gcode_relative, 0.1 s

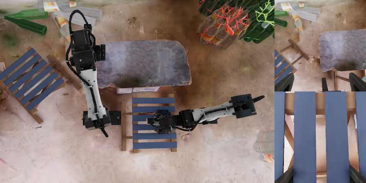R -31 -19 35, 1 50 -87, 100 -1 1, 83. L 278 317 316, 50 -2 -87, -2 -100 1, 94. Camera -112 204 1290, 20 -9 -98, -2 -100 9

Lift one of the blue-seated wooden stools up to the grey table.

T1 G91 G1 X-2.7 Y-3.5 Z9.0 A-1.1 B0.7 C0.1 S41.8
